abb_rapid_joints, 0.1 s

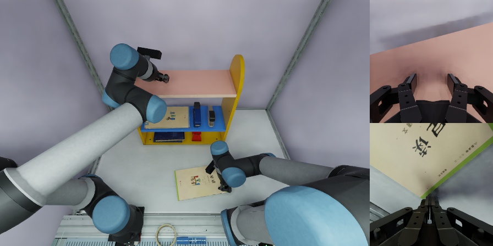R joints -168 -98 153 -123 -102 -37, 151 -187 24, -31 -27 -91, 77 -64 -7, 1. L joints -216 -106 112 -138 -79 -12, 519 153 438, 64 -23 -73, -34 -94 0, 50. Camera -133 32 898, 64 1 -77, 0 -100 -1
T_ROB_R: MoveAbsJ [-168.0,-98.0,152.6,-123.1,-101.7,-36.5], vmax, fine, tool0;
T_ROB_R: g_MoveTo 1.4;
T_ROB_L: MoveAbsJ [-216.0,-105.5,111.8,-137.8,-79.2,-11.9], vmax, fine, tool0;
T_ROB_L: g_MoveTo 49.9;

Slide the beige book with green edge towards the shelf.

T_ROB_R: MoveAbsJ [-164.9,-96.5,151.1,-122.1,-99.8,-31.2], vmax, fine, tool0;
T_ROB_R: g_MoveTo 0.0;
T_ROB_L: MoveAbsJ [-215.9,-105.1,112.0,-137.4,-79.4,-12.0], vmax, fine, tool0;
T_ROB_L: g_MoveTo 50.4;
